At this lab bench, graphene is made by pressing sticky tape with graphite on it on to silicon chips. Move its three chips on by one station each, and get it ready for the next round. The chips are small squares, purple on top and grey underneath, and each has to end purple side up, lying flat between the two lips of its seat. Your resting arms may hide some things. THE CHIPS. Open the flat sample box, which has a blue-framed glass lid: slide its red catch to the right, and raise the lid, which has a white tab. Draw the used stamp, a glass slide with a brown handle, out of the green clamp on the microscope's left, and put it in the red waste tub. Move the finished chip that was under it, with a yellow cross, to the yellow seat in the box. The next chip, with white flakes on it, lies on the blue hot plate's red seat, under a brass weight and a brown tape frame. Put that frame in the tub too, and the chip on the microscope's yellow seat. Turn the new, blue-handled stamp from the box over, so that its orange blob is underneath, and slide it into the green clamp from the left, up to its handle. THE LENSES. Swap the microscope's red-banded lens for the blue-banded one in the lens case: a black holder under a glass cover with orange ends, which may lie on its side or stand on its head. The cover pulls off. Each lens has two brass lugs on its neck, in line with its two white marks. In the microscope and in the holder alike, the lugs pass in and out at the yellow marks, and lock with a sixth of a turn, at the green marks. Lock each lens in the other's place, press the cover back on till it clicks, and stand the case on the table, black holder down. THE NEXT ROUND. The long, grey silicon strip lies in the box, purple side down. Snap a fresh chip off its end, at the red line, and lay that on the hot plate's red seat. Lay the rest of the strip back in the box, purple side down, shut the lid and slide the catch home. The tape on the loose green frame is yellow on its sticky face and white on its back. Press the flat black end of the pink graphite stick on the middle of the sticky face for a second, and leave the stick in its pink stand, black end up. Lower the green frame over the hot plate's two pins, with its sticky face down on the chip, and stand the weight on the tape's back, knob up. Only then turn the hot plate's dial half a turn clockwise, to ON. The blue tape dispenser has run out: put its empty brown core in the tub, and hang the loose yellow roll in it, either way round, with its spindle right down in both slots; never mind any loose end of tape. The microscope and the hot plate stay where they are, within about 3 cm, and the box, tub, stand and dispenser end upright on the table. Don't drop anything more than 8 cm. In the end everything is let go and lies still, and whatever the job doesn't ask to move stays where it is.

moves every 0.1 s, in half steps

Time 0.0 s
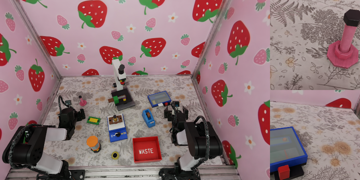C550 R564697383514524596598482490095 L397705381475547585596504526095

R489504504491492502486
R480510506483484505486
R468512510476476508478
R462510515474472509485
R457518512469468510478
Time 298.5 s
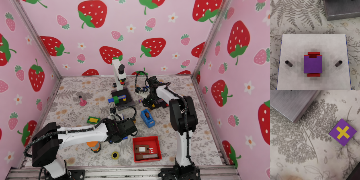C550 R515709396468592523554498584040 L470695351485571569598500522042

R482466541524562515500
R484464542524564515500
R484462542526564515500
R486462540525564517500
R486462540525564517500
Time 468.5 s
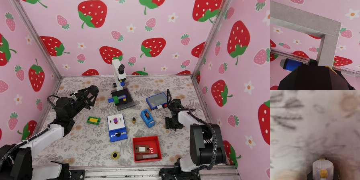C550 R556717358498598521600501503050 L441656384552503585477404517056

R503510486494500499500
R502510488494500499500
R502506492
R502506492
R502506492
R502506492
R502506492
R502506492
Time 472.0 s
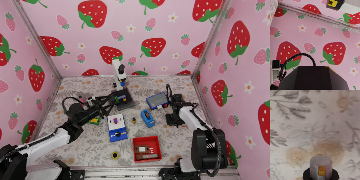C550 R555706358499598520600499510025 L470656366576501565483404522056

R467468557534470502490 L567500458500520498490
R459470565540464504490 L543502476500512498490
R452476568542460504490 L519502496
R446474571546456503490 L505498505
R441468574548454503490 L503496507
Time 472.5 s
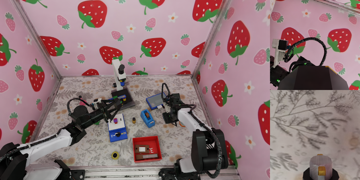C550 R550705366495594535595495530025 L477656360581502558485404523056

R439462576551452502490 L503498507
R437456575553454502490 L501498506
R435454571553454502490 L501498506
R434450569553454500490 L503498507
R434444567555454500490 L503498505
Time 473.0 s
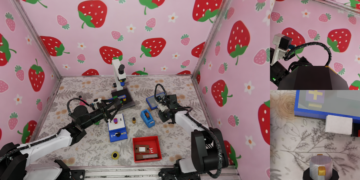C550 R542704374486585552585483551025 L476656360581501559485404523056

R433440564557454501490 L503498505
R432438558557454499490 L503498507
R431434554557454499490 L501498506
R427430549558456497490 L501498506
R428426547560456497490 L503498507
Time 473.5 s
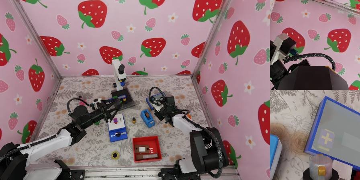C550 R534700381475571566569465564025 L476656360581501559485404523056

R429424541560458497490 L503498505
R432420538560458497490 L503498505
R431418532560460497490 L503498505
R430416527562460496490 L503498507
R431414519562460496490 L501498506
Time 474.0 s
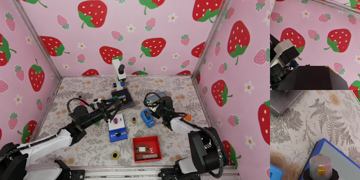C550 R526695384465557575553446566025 L476656360581501559485404523056

R432412515562462496490 L501498506
R433408512564464496490 L503498505
R434406506564464494490 L503498505
R437406498564466494490 L503498505
R440406495566466494490 L501498506
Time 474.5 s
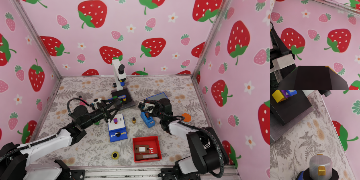C550 R517686385452536580534424555025 L476656360581501559485404523056

R441404489566468494490 L503498507
R442402483568470497490 L503498505
R443400477568470497490 L503498505
R446400471568472497490 L503498507
R450400466570474495490 L501498506
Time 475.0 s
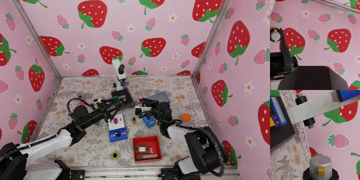C550 R509677382442516580521408533025 L476656360581501559485404523056

R453398460570476495490 L503498507
R457402457568478497490 L503498505
R465408459563480500490 L503498505
R471414462557482501490 L503498507
R477428471542486504490 L503498507
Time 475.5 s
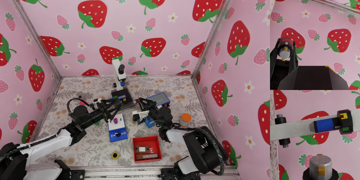C550 R505669377435499576513401509025 L476656360581501559485404523056

R479434472538488505490 L503498505
R479440472534488504490 L503498507
R481444470532490504490 L503498507
R481446470532490504490 L501498506
R483448470530490504490 L503498505
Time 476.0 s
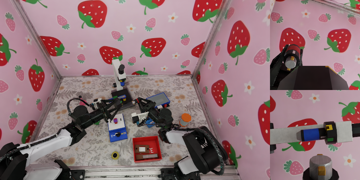C550 R503665374432490573510401496025 L476656360581501559485404523056

R483446470529490506490 L503498505
R485448473527490505490 L503498505
R486452475523492506490 L503498507
R490458480521492506490 L501498506
R489462482517492507490 L501498504
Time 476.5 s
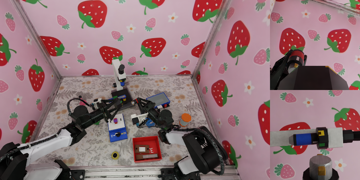C550 R502663372431486571509401489025 L476656361581501559485404523056

R491462482515492507490 L501498504
R491464484513494507490 L503498505
R491466484513494507490 L501498504
R491466484513494509490 L501498504
R491466484513494509490 L501498504
R491466484513494509490 L503498505
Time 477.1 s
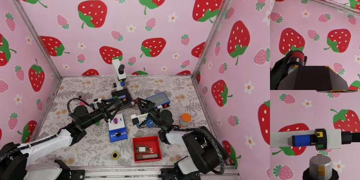C550 R502662372430485570509401489025 L477656361581501559485404523056

R490466486513494509490 L504498503
R490466486513494509490 L502498502
R490466486513494507490 L501496504
R490466486513494507490 L501496504
R490466486513494507490 L502496502
R490466486513494509490 L502496502
R490466486513494509490 L502496502
R490466486513494509490 L502496502
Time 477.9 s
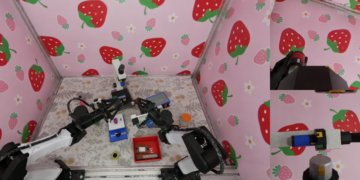C550 R502662372430485570509401488025 L477656361581501559484404523056

R490466486511494508490 L502496502
R491466484511494508490 L502496502
R494470487511494506490
R496470489511494506490
R496470489509496506490
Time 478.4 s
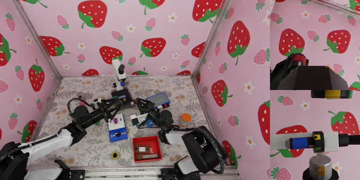C550 R501662371430484569510401487025 L477656361581501559484404524056

R496472491509496506490 L502496500
R498472491509496506490 L500496500
R498472491509496506490
R498472491509496506490 L500496500
R498472491509496506490
R498472491509496506490
R497474493509498506490
R499478494507498505490
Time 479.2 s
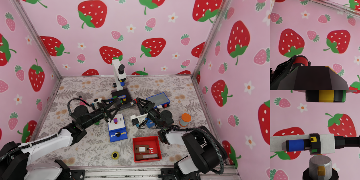C550 R500661370429482568511402485026 L477656361581501559484404523056

R499482496505500505490
R498486498
R498488498
R498490498
R498492498
R486490510502496502490
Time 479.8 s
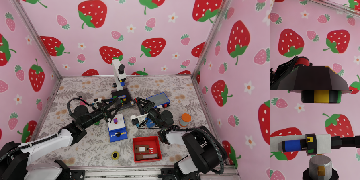C550 R500659370429480567512402483026 L477656361581501559484404523056

R474488519501494504490
R462488529501492504490
R459486531501490504490
R469486523501492504490
R472486517501492504490
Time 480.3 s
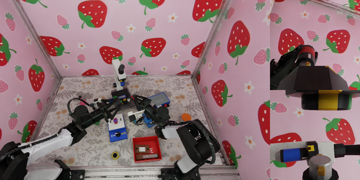C550 R495659375426480565513402484026 L477656361581501559484404523056

R473488513502494502490
R473490511502494502490
R475492512502494502490
R478494506
R478494500498498502490
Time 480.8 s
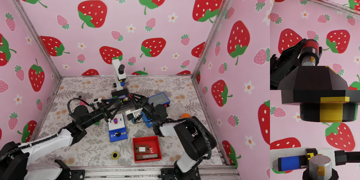C550 R492658376425479562514402483026 L477656361581501559484404523056

R477492494
R484492499
R495494507
R500494510
R500492510
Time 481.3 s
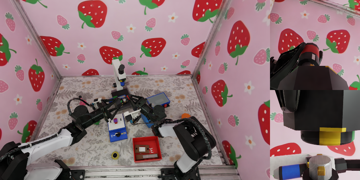C550 R489658375423479561514402484025 L477656361581501559484404523056

R500492510
R500494510
R500494510
R500492510
R498494510
R500492510
R500494510
R498494510
R498494510
R498492510
R498492510
R498494510
R498494510
R498494510
R498492510
R498492510
R498494508
R499496506
R499496506
R499496506
R499496506
R499496506
R499496506
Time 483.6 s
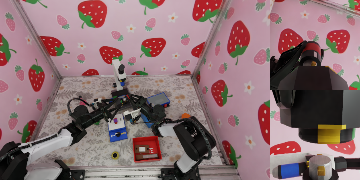C550 R489658375424479562514402484025 L477656361581501559484404523056

R499496504
hold
hold
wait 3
R497496495
R494494491
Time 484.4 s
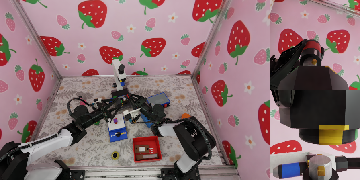C550 R489658376425479562514402485025 L477656361581501559484404523056

R492492488
R494490487500502500490
R496490487
R496494489500506500490
R497500493
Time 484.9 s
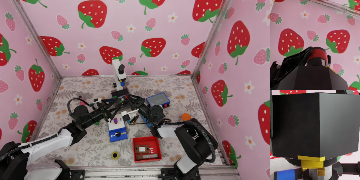C550 R487656373425478562515402485025 L477656361581501559484404523056

R501506496
R506506499
R506506499
R505506497
R505504497
R505504497
R505506497
R505504497
R505504497
R505504497
R505504497
R505504497
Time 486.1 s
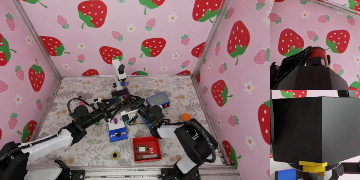C550 R487656373426479564515402485025 L477656361581501559484404523056

R505504497
R503506496
R503508496
R502508498
R502508498
R502506498
R502506498
R502506498
R502506498
R502506498
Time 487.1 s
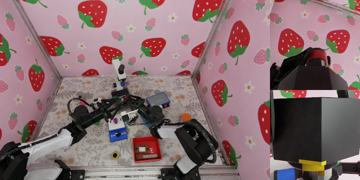C550 R487656373426479564514402484025 L477656361581501559484404523056

R502506498
R502504500
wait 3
R496500497
R491500492
R487498491
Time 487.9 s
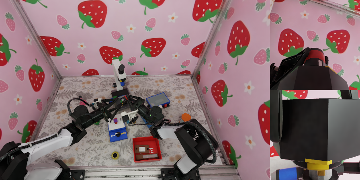C550 R487656373426479564514402484025 L477656361581501559484404523056

R484498489
R484498487500496500490
R483498484500494500490
R481496482502492500490
R481498482502490498490
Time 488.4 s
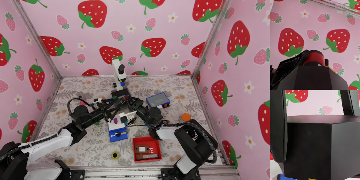C550 R485657371426480564514402485025 L477656361581501559484404523056

R481498480502490498490
R479498480502488498490
R478498477502488498490
R474498475502486498490
R476498475502486498490
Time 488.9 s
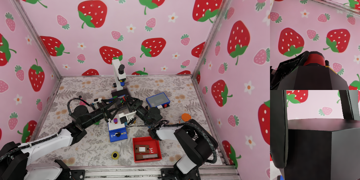C550 R484656371426480564514402484025 L477656361581501559484404523056

R476496475502486498490
R476498475502486498490
R476498475502486498490
R476498475502486498490
R476498475502486498490
R476498475502486498490
R476498475502486498490
R478498475502486498490
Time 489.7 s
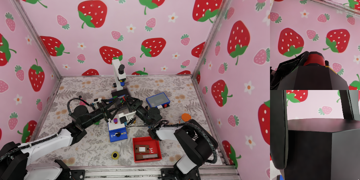C550 R484656371426479564514402484025 L477656361581500559484404523056

R478498477502486498490
R478500477502484498490
R478498477502484498490
R478500477502484498490 L502502502516500513490
R478500477502484498490 L502502502532500524490
R478498477502484498490 L502502502545498533490
R478500477502484498490 L502502500554498539490
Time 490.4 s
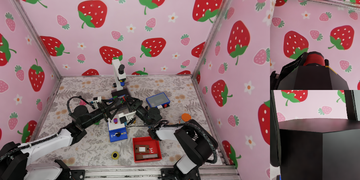C550 R484656371426479564514402484025 L477656361581501559493401510056

R483500482502488498490 L502500502557498542490
R488500488500490498490 L500500502561498542490
R488500488500490498490 L500500502545498533490
R492500490500492498490 L500500502547498533490
R495502495500494498490 L500500502549498534490
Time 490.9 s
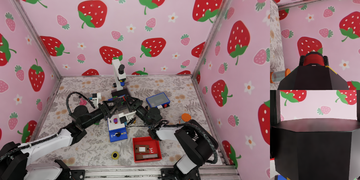C550 R484656371427479564514402483025 L477656361581501559515403481056

R498504498 L499500504556498539490
R502504502498498500490 L500500502559498542490
R503504505 L500500502561498542490
R506506509498500500490 L502498502563498543490
R506506509 L500498502547498531490
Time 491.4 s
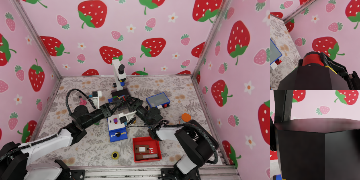C550 R484655371427478564514403483025 L477656361581501559536420452056

R506508509 L502498502531500520490
R506508509 L502498502516500511490
R506508509 L502498500511500506490
R506508509 L502498500507500503490
R506508509
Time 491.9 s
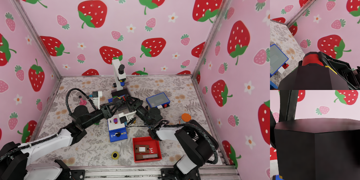C550 R484655371426478564514403483025 L477656361581501559541427445056

R506508509
R506508509
R505508507
R503508507
R501508506
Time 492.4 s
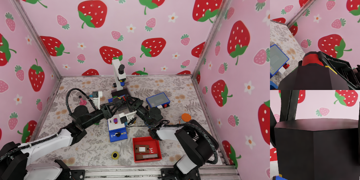C550 R485655371426478563514403483025 L477656361581501559541428444056

R501508506
R501508506
R501508506
R503508507
R503508507
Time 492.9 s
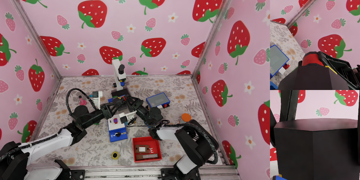C550 R485655371426478563515403483025 L477656361581501559541428444056

R501506504
R499508504
R501506504
R501506504
R501506504
R501508504
R501508504
R501508504
R501508504
R501506504
R501508504
R506508509
R512508512
R515508515
R519508520
R522508523498506500490
R525508527498508500490
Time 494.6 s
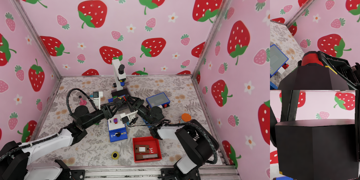C550 R485655370423478560515403483025 L477656361581501558541428444056

R525506527496510499490
R525506527496512499490 L498498502
R523506527496514499490 L498498502
R523506527496514501490 L498498502
R525506527496514501490 L498498502
R525506527496514501490 L496498501
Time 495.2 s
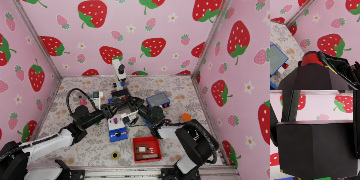C550 R485655370421478558515403483025 L477656361581501558541428444056

R523506527496514501490 L498498502
R523506529496516501490 L498498502
R523506529496516501490 L496498501
R523506529496516501490 L498498502
R523506529496516501490
R525506529496516501490 L498498502
R523506527496516501490 L498498502
R509506516496514501490 L498498502
R497506506496514501490 L498498502
R497506507496514501525 L498498502
R498506508496512499525
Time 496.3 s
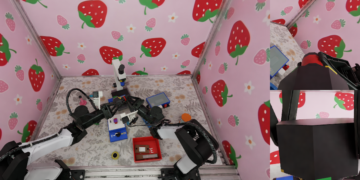C550 R485655371424478561515402484038 L477656361580500559541429444056

R500506508498510500521
L503508494
L505510493495504503490
R496498497 L505512493495504503490
R497496495 L505512493495504503490
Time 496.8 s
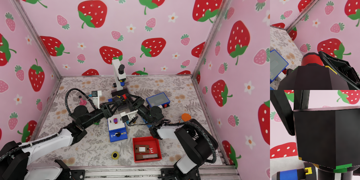C550 R486656372426479564514402485049 L476655362580498560541429443056

R495496495 L505510493495504503490
R509500485 L505510493495504503490
R521504477 L505510493495504503490
R538508462 L505512493495504503490
R546506450 L505508493496504501490
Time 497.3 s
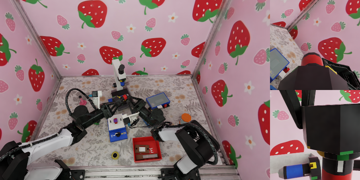C550 R490660370426482565513402487049 L476655362580499560542429444056

R552506461500500500500 L503506494
R550500473497500504500 L503506494
R537502499489502506500 L479506512498496502490
R524512515478504506500 L455506532498486502490
R514518525471504505500 L436506545498480502490
